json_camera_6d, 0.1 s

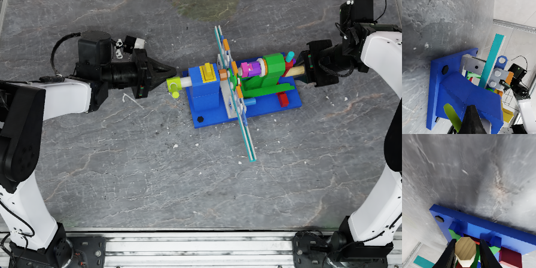R 242 -156 862, -42 6 90, 20 98 3, 28. L -72 -147 822, 90 -14 42, 27 -58 -77, 0. Camera 815, 1 -32 -95
{"right": {"position": [0.242, -0.156, 0.862], "rotation": [0.884, -0.192, 0.425, 0.198, 0.980, 0.031], "gripper": 0.028}, "left": {"position": [-0.072, -0.147, 0.822], "rotation": [-0.350, -0.802, 0.484, 0.265, -0.581, -0.770], "gripper": 0.000}}

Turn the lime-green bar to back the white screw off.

{"right": {"position": [0.242, -0.156, 0.862], "rotation": [0.884, -0.191, 0.426, 0.198, 0.980, 0.029], "gripper": 0.042}, "left": {"position": [-0.093, -0.150, 0.803], "rotation": [-0.351, -0.799, 0.488, 0.266, -0.585, -0.766], "gripper": 0.000}}
